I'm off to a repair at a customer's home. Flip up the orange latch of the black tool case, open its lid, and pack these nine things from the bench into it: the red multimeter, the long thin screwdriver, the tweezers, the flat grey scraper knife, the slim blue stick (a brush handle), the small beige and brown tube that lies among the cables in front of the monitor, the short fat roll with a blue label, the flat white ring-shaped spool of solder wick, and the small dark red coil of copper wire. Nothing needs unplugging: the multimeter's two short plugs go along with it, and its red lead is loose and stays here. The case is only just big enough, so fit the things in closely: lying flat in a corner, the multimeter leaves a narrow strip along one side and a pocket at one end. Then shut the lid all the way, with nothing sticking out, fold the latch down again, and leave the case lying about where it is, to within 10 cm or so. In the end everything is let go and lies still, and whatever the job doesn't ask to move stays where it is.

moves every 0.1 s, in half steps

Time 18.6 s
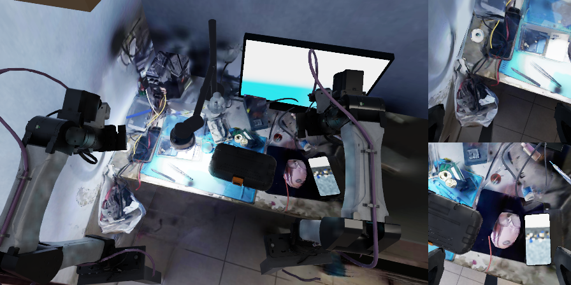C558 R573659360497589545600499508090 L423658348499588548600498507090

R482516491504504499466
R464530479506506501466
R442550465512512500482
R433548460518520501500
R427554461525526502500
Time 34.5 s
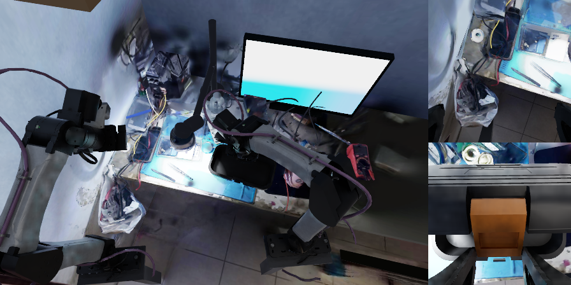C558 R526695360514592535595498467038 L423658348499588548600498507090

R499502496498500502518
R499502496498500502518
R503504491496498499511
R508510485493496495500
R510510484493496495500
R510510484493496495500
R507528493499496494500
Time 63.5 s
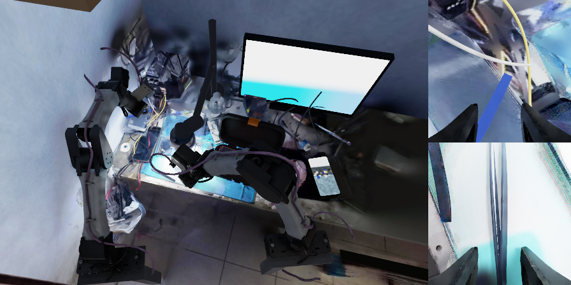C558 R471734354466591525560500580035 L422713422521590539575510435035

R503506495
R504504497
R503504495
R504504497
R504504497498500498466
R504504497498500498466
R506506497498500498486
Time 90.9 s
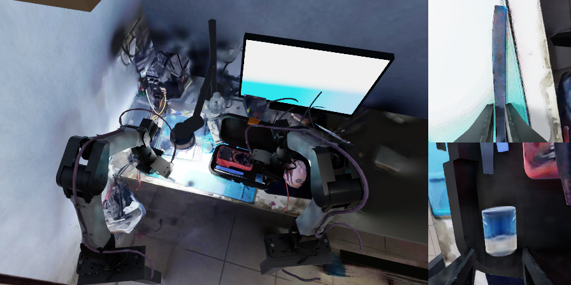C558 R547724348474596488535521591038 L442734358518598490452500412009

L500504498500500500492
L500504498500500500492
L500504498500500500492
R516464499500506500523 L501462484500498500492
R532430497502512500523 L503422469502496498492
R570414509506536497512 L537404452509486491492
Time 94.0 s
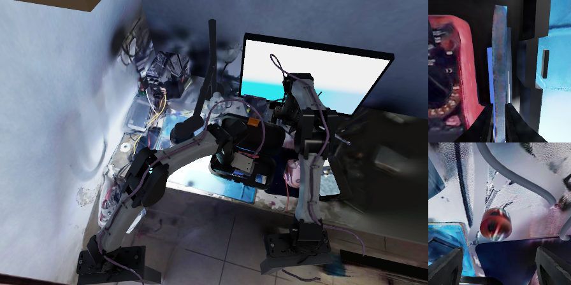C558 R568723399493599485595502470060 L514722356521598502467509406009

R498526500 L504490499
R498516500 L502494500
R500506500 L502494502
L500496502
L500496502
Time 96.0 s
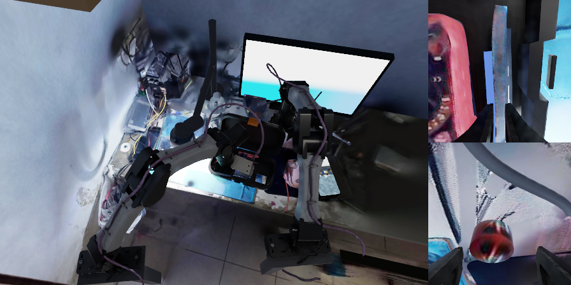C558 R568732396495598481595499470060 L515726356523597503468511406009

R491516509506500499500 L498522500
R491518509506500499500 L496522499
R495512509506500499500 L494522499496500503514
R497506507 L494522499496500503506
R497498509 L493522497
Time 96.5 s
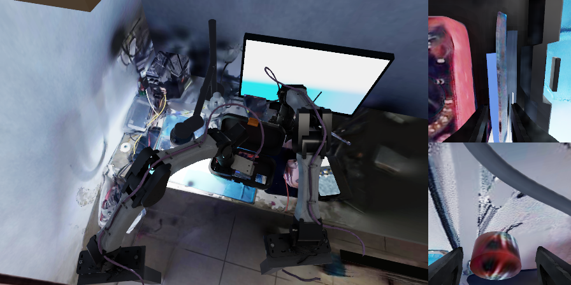C558 R567735396495598482595500470060 L515727356524597503468511406017

R497496509 L495520495
R497494507 L495518497
R497494507 L498514498
R497494505 L498508498
R499494504 L498494498
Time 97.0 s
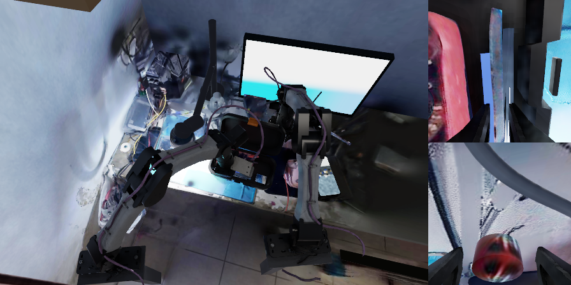C558 R567735397495598483595499470060 L515729356523597502467510406015

R499494504 L496486499
R499494504 L496480499
R499494504 L496474499
R499494504 L496468501
R501494504 L496462501
R500494502 L496458503
R500494502 L499454504
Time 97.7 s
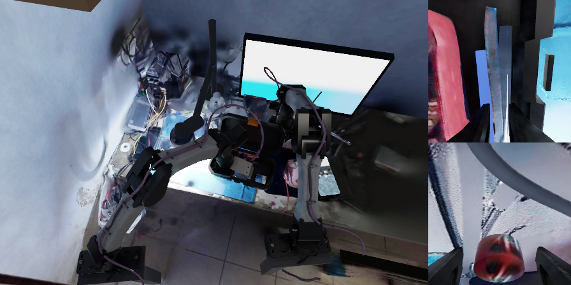C558 R567735397495598483595500470060 L514728355521598501467508406015

R500494502 L501456506
R500496500 L501458506
L501460508
L501462508506500497500
L503462508505500495500
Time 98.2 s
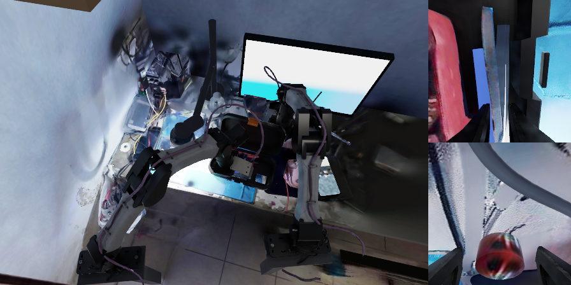C558 R567735397495599484595500470060 L514727355521598500467507406015

L504462510505500495500
L504464510505500495500
L504466510505500495500
L501474508
L501486504
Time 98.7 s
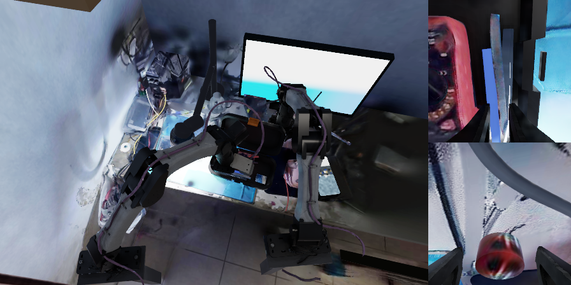C558 R567735397495599484595500470060 L514723355523597502467509406015

L498498502
L498506500
L498506500
L498506500
L500506500
L498506500
L500506500
L498506500
L500506500
L498506500
R500500500500500500460 L498506500
R500500500500500500460 L500506500
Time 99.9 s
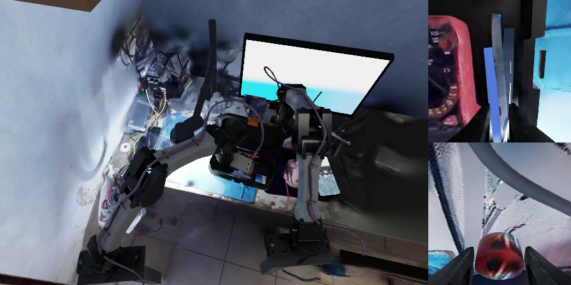C558 R567735397495599484595500470038 L514722356523597502467510406015

R500500500500500500475 L500506500
R500500500500500500482 L500504500
R500500502500500500482 L500504500
R500500500500500500482 L500504500
R515464504 L486472488500500502540
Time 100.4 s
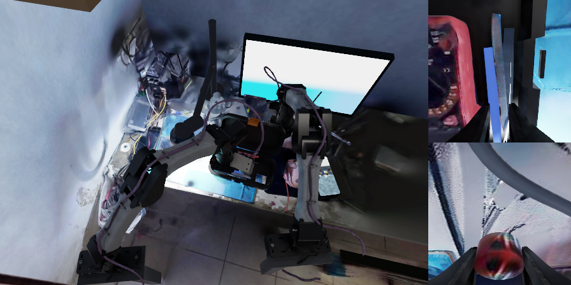C558 R567735397495599484595500470035 L514722356523597502467510406024

R527426506500498502490 L472440476500498502540
R557396499500490512490 L446438464503498504530
R583384487501480522490 L428440455507498503510
R589400451501464530490 L407458448509498505505
R577416427502452536490 L399474449513496504500
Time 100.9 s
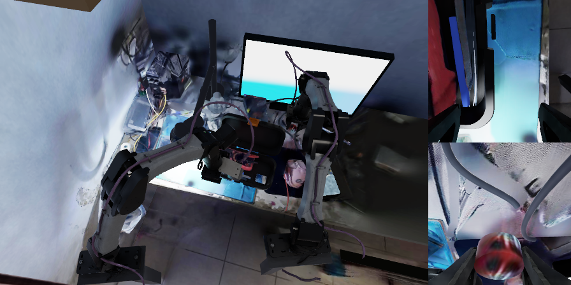C558 R581718397488599488597508476035 L501716346518598502468508406063

R532442420507444531490 L386484455515496504500
R498462423512444526490 L381484462518498501500
R466478428520442521490 L376484487520498499500
R458484442531444519490 L374484508522500499500
R458486440541442516490 L374490536520502501500
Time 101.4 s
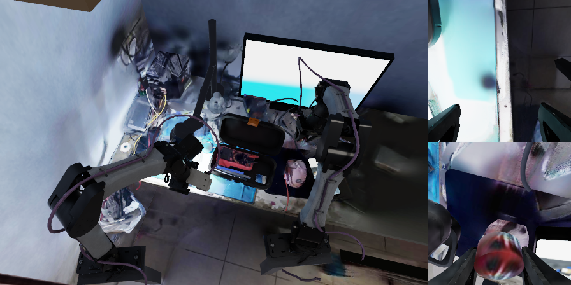C558 R581710378479597488597522507036 L473714339515598509471513405063

R456484438549440516490 L374494550518504501500
R451482431555434518490 L378498558518506501500
R446480428559428517490 L375500556517510503500
R436490439552420510490 L379498556515512506500
R430498452545414503490 L382496559511514506500
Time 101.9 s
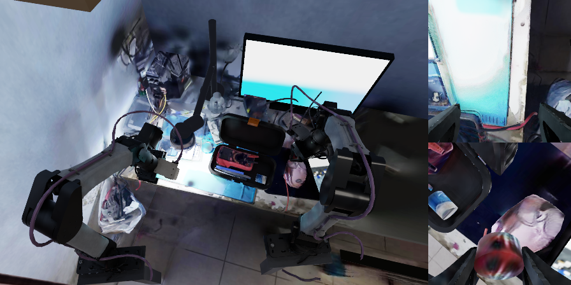C558 R571707358473596506584520551036 L445714352511598518474520405063

R424516482531410489490 L387496565506512511500
R418530497519410479490 L390498570502512514500
R425542514511418468490 L397500579497510519500
R434552521506426463490 L395502579490508524500
R454562528503448467490 L395506577486506529500
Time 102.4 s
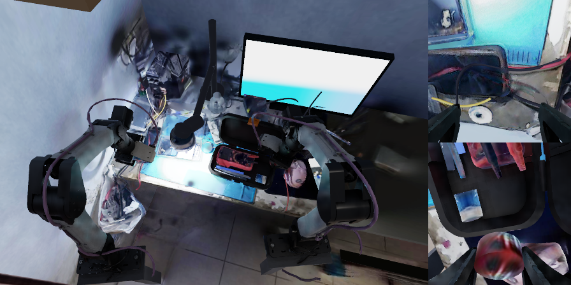C558 R553711356484599503545504589036 L422714370502598520473520406063

R469568533500466476490 L392508574482504529500
R483554535501482484490 L408528557484504525500
R489542532502488489490 L422548545485504519500
R492528524503492493490 L447558525486504512500
R495518517501494496490 L465560520489504508500
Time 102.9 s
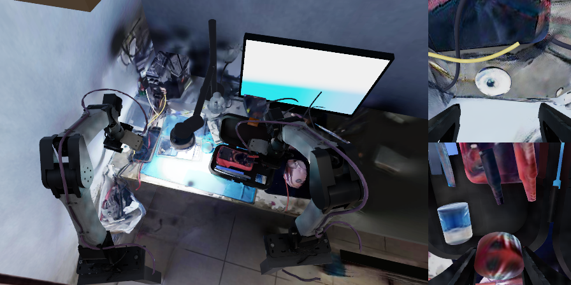C558 R549718359493600503534499594036 L406721383490599513472510405063

R498514512 L478544518495504505500
R499514508 L487530518
R497514507 L492514513
R497514507 L495508509
R497510507 L497506505
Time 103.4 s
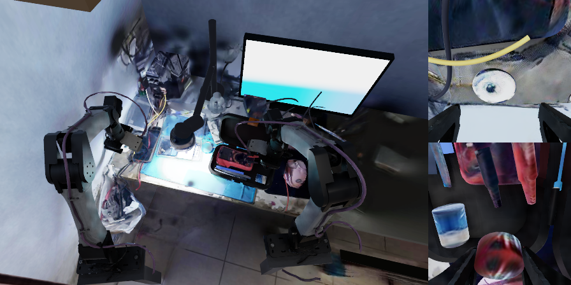C558 R549720360494600502533500594036 L404725385489599512470509405063

R497502509 L496506503
R497496509 L496506501
R499496506 L496506501
L498506500
hold
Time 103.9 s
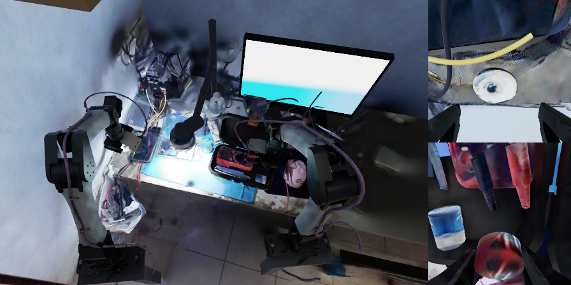C558 R549720361494600503533499595036 L403726386489599512470508405063

hold
hold
hold
R500520498 L500510502
R500540498 L501520504
R499552496 L499530508
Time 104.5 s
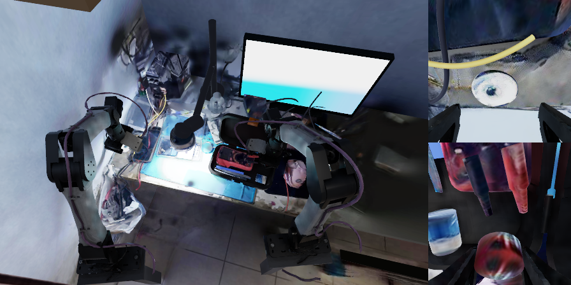C558 R549722362494600503533499595036 L403728386489599511470508405063

R501558492 L500534510
R499546494 L498534512
R500536498 L498532514
R500524498 L500522510
R501516494 L499510506
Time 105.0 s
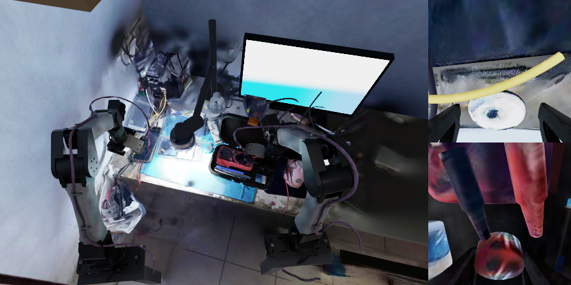C558 R549729362494600503533499595036 L403734387489599511470507405063

R501512492498502500514 L499500504
R502510488498502500507
R502510486496502501505
R506510489
R504508489
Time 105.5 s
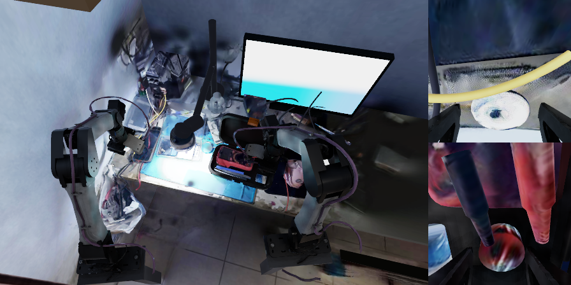C558 R548730361493600503532499595043 L403734388489599512470508405063

R503504493
R503504495
R504494497
R504486497
R504478497
R504474497
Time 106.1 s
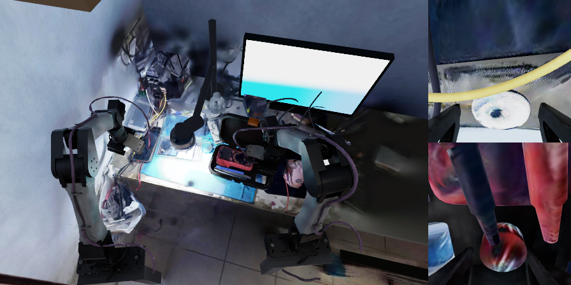C558 R549730360494600502532501595043 L403734388489599512470508405063

R502468500
R501460504
R499456508
R498454512506500501500
R498462512506500501500
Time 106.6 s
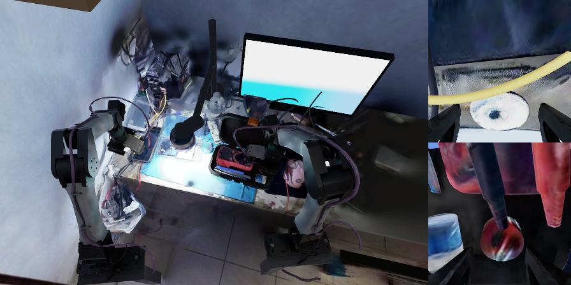C558 R549728359495600500532502595043 L403734388489599512470508405063

R498468511
R497472509
R498474511507500503500
R496474511507500503500
R496474511507500503500
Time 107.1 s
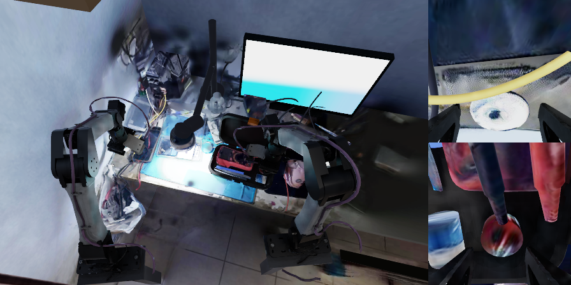C558 R549726359495600501532501595043 L403734388489599512470508405063

R496476511
R497484509
R498494502
hold
hold
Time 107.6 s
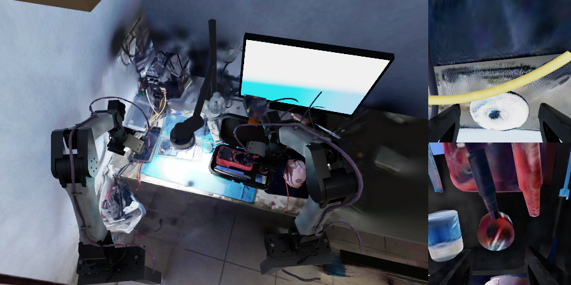C558 R549724361494600503532499595043 L403734388489599512470508405063

hold
hold
L500500500498500498465
L500500500498500498465
L502500502500500498481
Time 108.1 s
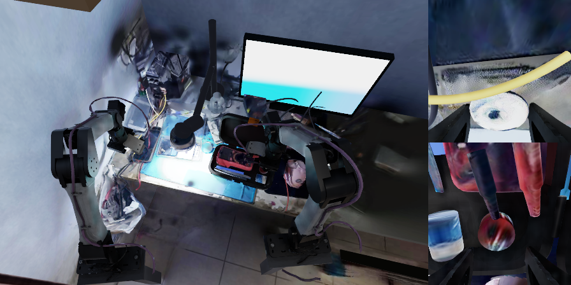C558 R549724361494600503532500595043 L403734388489599512470508405047

L500500502500500498482
L502500502500500500482
L500500502
R515466494502502502492 L504454489
R530432485505504503492 L507408479
R570428483523518515500 L541402455504510499490
R600442482537528527500 L573412440512518498490
R623478495535530527500 L605462421512526496490
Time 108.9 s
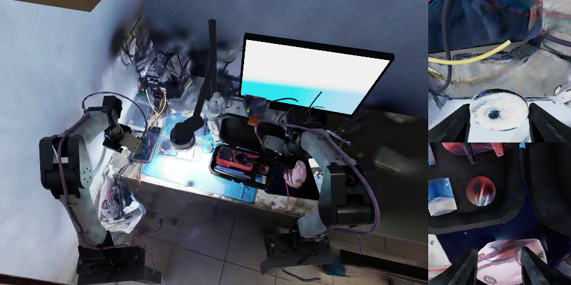C558 R563712358487598517548491587035 L408720379489598514466510406047

R620504517526522522500 L626506413508530497490
R603512561514508514500 L628524425511530494490
R598516580506500509500 L623520434515526494490
R598510596501496504500 L622508442519522493490
R601504597498496500500 L625502446521518493490
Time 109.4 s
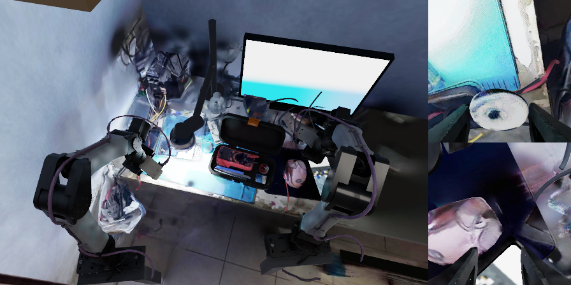C558 R588714370483595525560490579035 L432723359494598516445510417047

R603508587494498499500 L625504444517514493490
R601514575488500502500 L622506438514510496490
R598520565484502503500 L620508440510506498490
R594522558480502503500 L620508442506506499490
R585522549480502503500 L623512470500506502490
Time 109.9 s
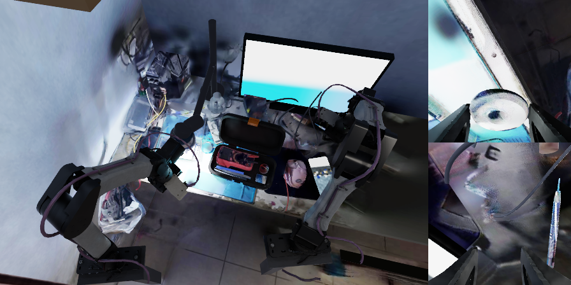C558 R611713390485596524563491577035 L458724344500598520433514427047

R577524540478502501500 L627516498493506507490
R561530525478502503500 L608524527493502509490
R551534518478502503500 L580530532495498509490
R534548511478500503500 L541528518495496509490
R528556512480500503500 L526526510495496509490
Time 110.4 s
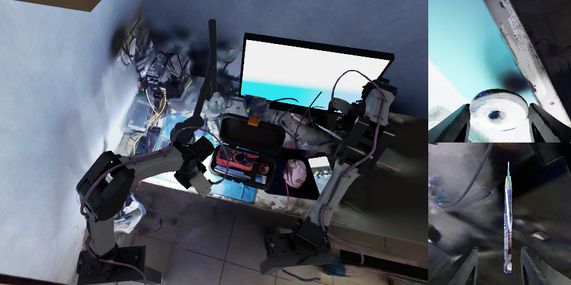C558 R625715401486597521565493575035 L477727349498599516430510430047

R513570508481500505500 L513520504499498506490
R507578509485500504500 L508516501
R503572504486500502500 L506514497
R500560502488498502500 L506514497
R500542502490498500500 L506514497
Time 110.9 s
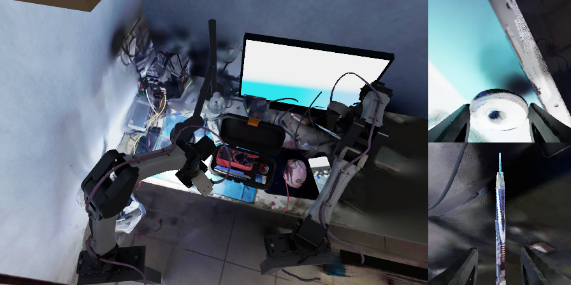C558 R627724404484597517566498575035 L478728349497599515430508429047

R498530500492498499500 L506512499
R495528493492500501500 L504508501
R494528491490500502500 L503502504
R494528491490500502500 L503500506
R493528491490498502500 L505498503
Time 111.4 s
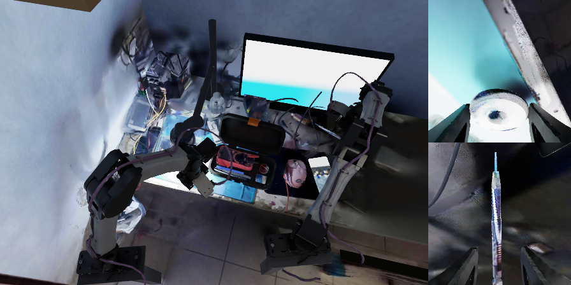C558 R628724404485598516566498575035 L478729349495599515430508429047

R497526492492500501500 L503500504
R497518496 L502500502
R498508498
hold
R498498502
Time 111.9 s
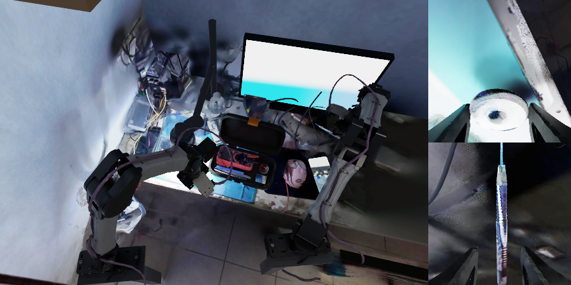C558 R628727403484598513566501575035 L479729349496599516430508429047

R498498502
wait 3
R500508502 L500508500
R498520502 L500518500
R499530504 L500524500
R499538504 L498526498
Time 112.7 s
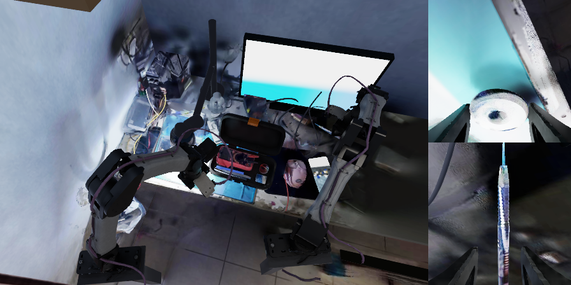C558 R627730403484598512566501575035 L479731350496599516430509429047

R501538506502502500500 L495520495
R501542506 L493516493
R501536504 L493512493498500502514
R501524504 L493510491496500503507
R501516504 L491510491496500503505
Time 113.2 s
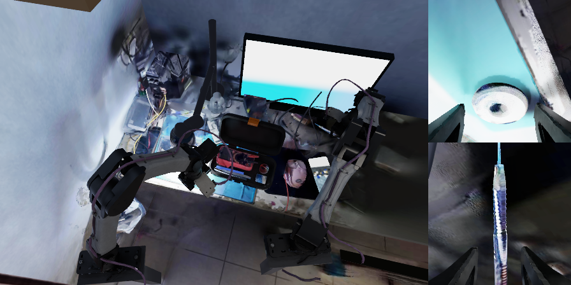C558 R627734403485598513566500575035 L480732350497599517430510429055

R498516500 L490510489
R498514500 L491510491
R498514500 L493506493
R498512498 L498502498
R498510498 L498494498
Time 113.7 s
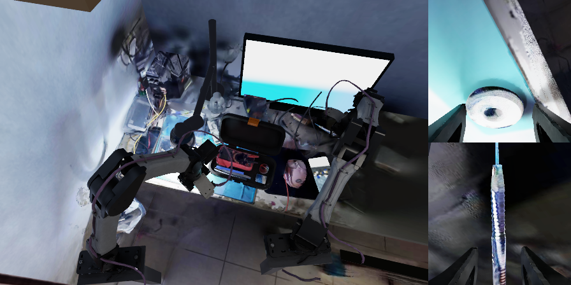C558 R627735403485598513566500575035 L479733349496599516430509429054

R498508498 L498484498
L499478496
L499472496
L502466498
L504460501
